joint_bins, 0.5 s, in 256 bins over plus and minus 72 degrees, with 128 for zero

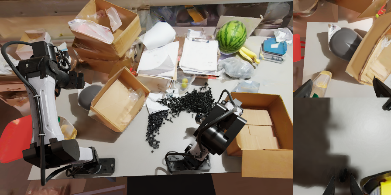R joints -46 84 41 -48 0 -104, 143 -380 17, -1 1 -100, 85 -53 -1, 22. L joints 13 77 99 -84 6 11, 273 280 312, 48 2 -88, 3 -100 -1, 92. Camera -177 -34 865, 55 0 -83, -3 -100 -2

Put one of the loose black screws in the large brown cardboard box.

128 129 128 128 128 128 52 128 128 128 128 128 128 255
